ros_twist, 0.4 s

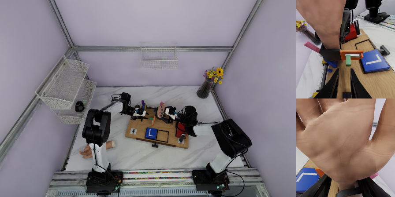R 341 -29 175, 36 93 -8, 88 -31 36, 57. L 345 64 129, -11 -91 -39, -88 28 -39, 26. Camera -119 71 883, 63 -2 -77, -2 -100 1

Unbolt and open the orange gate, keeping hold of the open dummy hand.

right_twist: {linear: {x: -0.037, y: 0.005, z: -0.015}, angular: {x: 0.00, y: -0.01, z: -0.01}}
right_gripper: {position: 0.016}
left_twist: {linear: {x: 0.001, y: 0.003, z: -0.002}, angular: {x: 0.00, y: 0.00, z: 0.02}}
left_gripper: {position: 0.026}
